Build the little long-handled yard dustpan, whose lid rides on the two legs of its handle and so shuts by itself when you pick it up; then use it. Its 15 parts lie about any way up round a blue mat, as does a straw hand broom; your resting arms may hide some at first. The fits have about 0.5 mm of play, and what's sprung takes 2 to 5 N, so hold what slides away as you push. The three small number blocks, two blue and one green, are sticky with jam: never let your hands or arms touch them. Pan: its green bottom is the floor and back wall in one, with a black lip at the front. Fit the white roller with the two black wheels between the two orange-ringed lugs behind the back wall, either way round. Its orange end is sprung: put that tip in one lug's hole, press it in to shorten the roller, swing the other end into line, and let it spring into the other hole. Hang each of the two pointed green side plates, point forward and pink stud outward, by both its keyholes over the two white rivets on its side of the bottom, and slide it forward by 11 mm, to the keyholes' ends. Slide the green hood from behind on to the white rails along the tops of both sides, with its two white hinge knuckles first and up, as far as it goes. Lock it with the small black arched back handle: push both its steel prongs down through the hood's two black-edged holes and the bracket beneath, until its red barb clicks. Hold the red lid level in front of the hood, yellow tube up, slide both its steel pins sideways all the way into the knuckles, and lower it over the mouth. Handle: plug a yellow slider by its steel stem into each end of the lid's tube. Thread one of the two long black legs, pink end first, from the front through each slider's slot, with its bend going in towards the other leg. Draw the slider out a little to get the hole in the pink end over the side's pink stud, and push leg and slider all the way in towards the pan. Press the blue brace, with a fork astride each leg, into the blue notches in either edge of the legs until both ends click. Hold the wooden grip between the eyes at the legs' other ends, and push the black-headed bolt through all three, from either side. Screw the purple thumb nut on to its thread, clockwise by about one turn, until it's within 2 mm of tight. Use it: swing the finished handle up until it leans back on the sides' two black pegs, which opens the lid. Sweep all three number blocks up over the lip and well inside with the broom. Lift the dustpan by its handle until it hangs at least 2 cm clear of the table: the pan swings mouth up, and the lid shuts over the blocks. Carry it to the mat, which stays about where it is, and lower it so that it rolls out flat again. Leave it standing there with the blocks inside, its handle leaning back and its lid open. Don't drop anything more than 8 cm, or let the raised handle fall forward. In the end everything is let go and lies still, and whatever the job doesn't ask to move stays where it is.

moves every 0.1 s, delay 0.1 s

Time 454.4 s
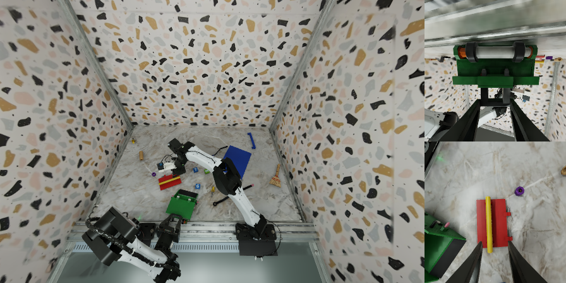C550 R450701348454587483467501594042 L468697302521535591402504521047

R499506491496498499500
R499505491496498499500
R499505491497498499500
R500504491497498499500
R501504492497498499500
R501504492497498499500
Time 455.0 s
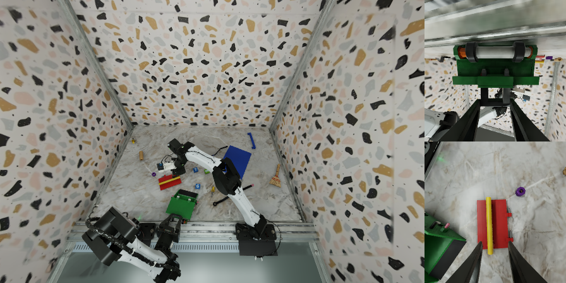C550 R450702347454587482467501594042 L468697302521535591402504521047

R501504492497499499500
R501504493498499499500
R501504493498499498500
R501504493497499498500
R501504493498499499500
R501504493
R501504493
R501504493498499499500
R501504493498499499500
R501504493
R501502495
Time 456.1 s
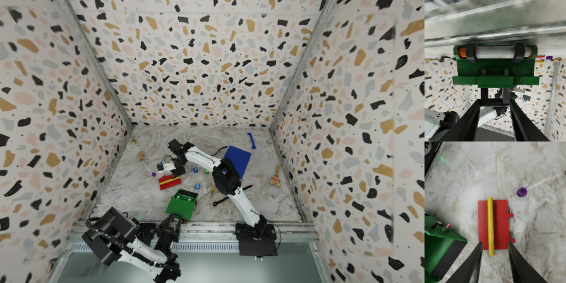C550 R450702347454587482466502594042 L468697302521535591402504521047

R500500498
R500499499
hold
R498504498
R495509496499499500500
R493513494
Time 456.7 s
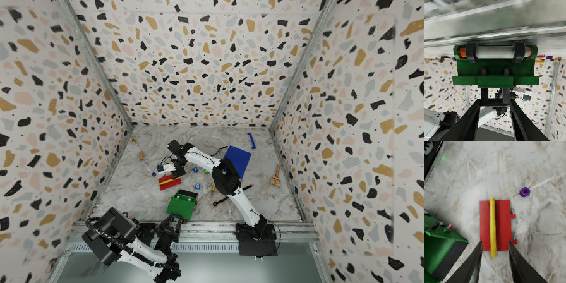C550 R450703345455587481465503594042 L468697302521535591402504521047

R492517493
R492520494
R493520496
R493518498
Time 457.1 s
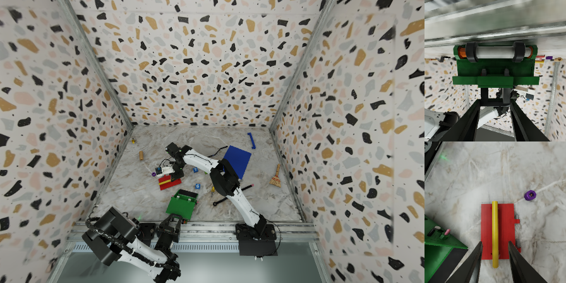C550 R448706343455587480463503593042 L468697302521535591402504521047

R496513500
R496512500
R497512499
R496513499
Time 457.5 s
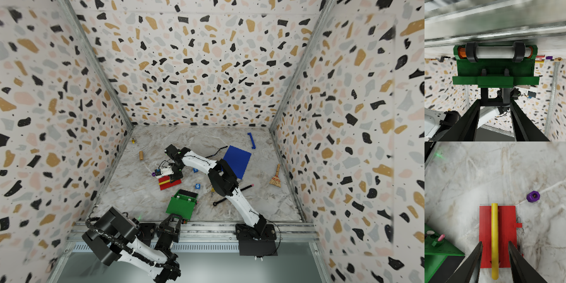C550 R446709343454587480464503593042 L468697302521535591402504521047

R496515498
R496514499
R498511500
R499508501
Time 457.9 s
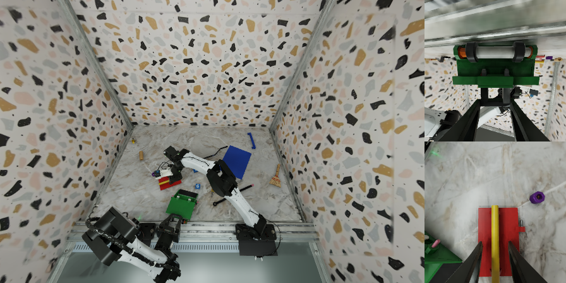C550 R445712342455587479463503593042 L468697302521535591402504521047

R500505501
R501505501
R501505500
R501505500
R501506500
R501505500
R501505500
R501505500
R501505500
R501505500
R501505500
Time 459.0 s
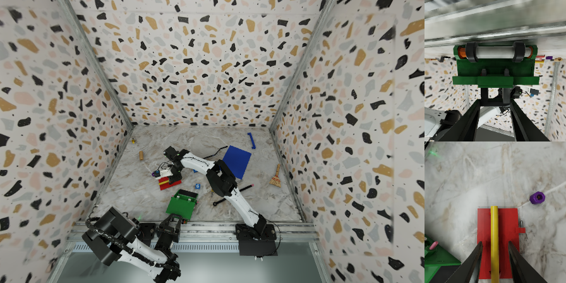C550 R444712342454586479464503593042 L468697302521535591402504521047

R501505501
R501504501
R501503501
hold
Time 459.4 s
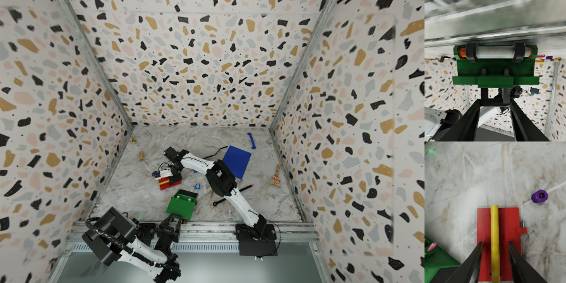C550 R444713342455587479464504593042 L468697302521535591402504521047

hold
hold
R501500501500500500460
R501500501500500500460
R501500501500500500482
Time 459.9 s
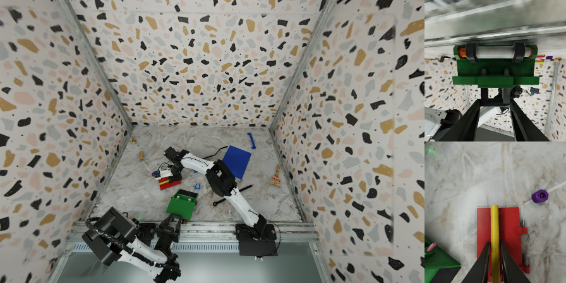C550 R444713342455587479464504593015 L468697302521535591402504521047

R501500501500499500489
R501500501500499500489
R501500501500500500489
R501492501
R501485501
R501477501
R500470501
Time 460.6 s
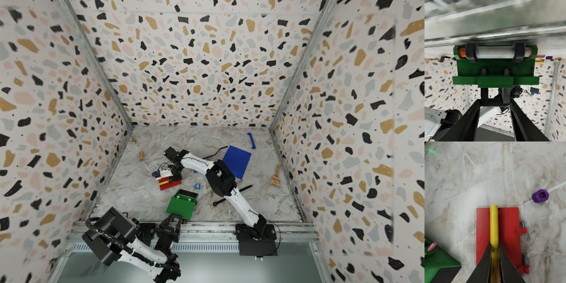C550 R445713342455587479465505593012 L468697302521535591402504521047

R506471513502501502490
R513476524503502502490
R522480532504502503490
R527477541505503504490
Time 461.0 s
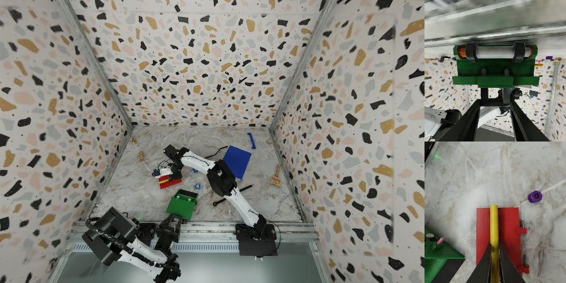C550 R446709344456587479465505594012 L468697302521535591402504521047

R529475544506503505490
R529473539507502506490
R529471534507501506490
R527468533508501507490
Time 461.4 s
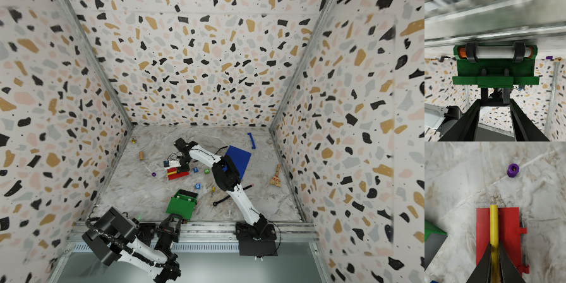C550 R454710356454587483471503596012 L468697302521535591402504521047

R526462535510501508490
R527460535511501509490
R528460535511501509490
R529461534511501508490
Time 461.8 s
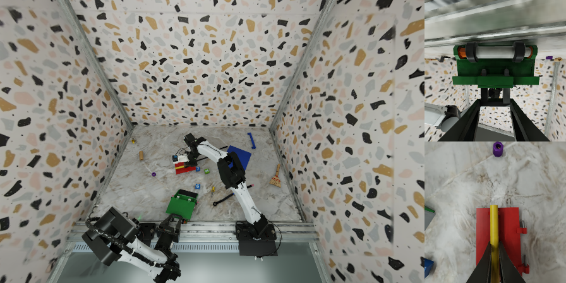C550 R465710365453588488475500597012 L468697302521535591402504521047

R530463533511500508490
R531464531510500507490
R533465529510501507490
R534465527510501507490
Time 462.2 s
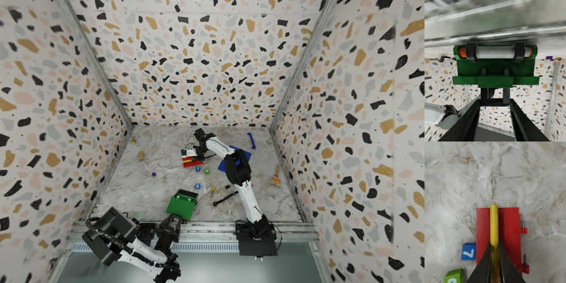C550 R477707377451587495479493598012 L468697302521535591402504521047

R535464525511501506490
R535464525511501506490
R535465524511501505490
R536467522510502505490
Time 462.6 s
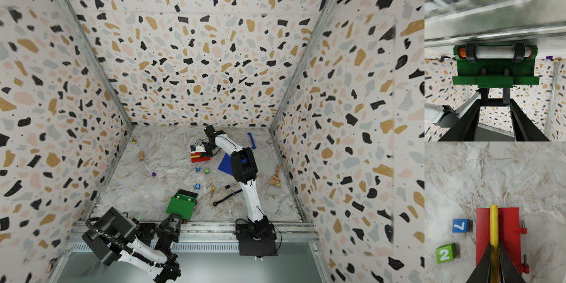C550 R490706384450586501484489598012 L468697302521535591402504521047

R538469520509502504490
R540470517509503504490
R540470516509503504490
R541471514508503503490
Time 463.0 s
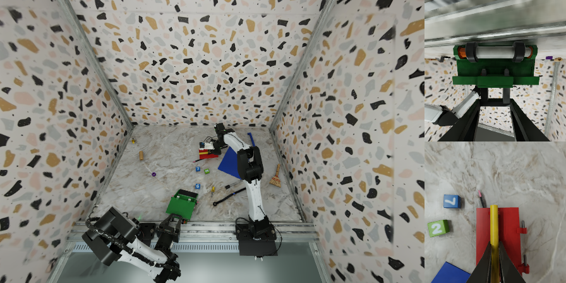C550 R501705389450586506489487598012 L468697302521535591402504521047

R541471514508503503490
R541473512507503503490
R542475507506503502490
R543475504506503502490
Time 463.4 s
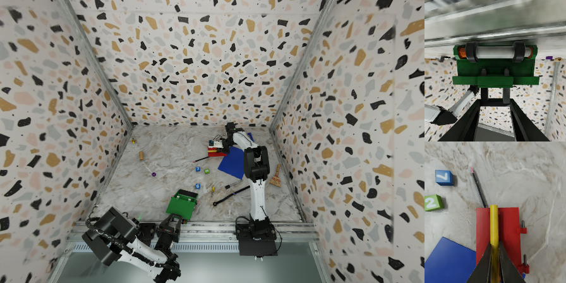C550 R517705394451586511496485599012 L468697302521535591402504521047

R543476502505503502490
R542476500505504502490
R542478498504504502490
R542479495503505501490
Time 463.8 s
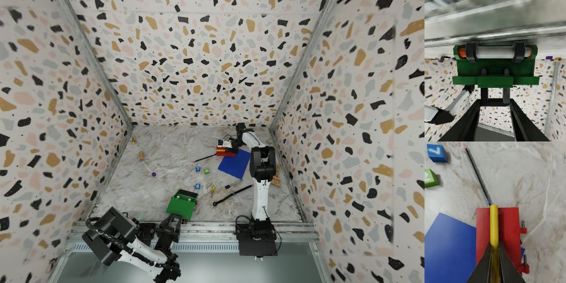C550 R531706394452587515503485599012 L468697302521535591402504521047

R542480493502505501490
R542481490501505501490
R542482488500505502490
R541483485500506502490
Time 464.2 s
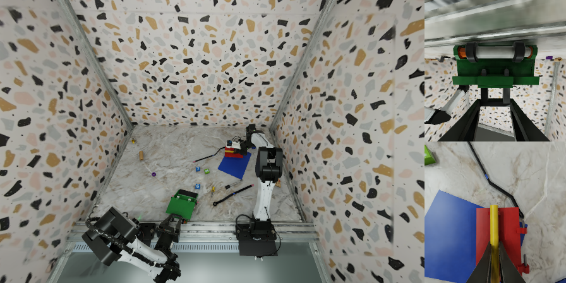C550 R545707393454587517511487599012 L468697302521535591402504521047

R540483482499506502490
R538483481499506502490
R537483481499506502490
R537484478499506502490
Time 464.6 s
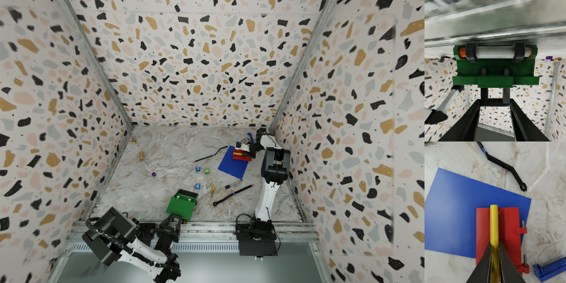C550 R559708389455588517520491598012 L468697302521535591402504521047

R536485475498506503490
R535485473498507503490
R533485472498507503490
R528484472498506503490
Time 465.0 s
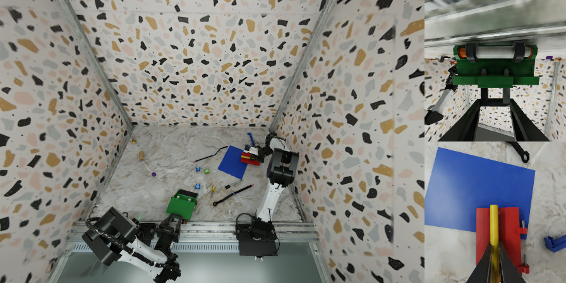C550 R570710383456588517529496596012 L468697302521535591402504521047

R520483478499504503490
R514483481499503503490
R510483482500502503490
R509483482500502503490
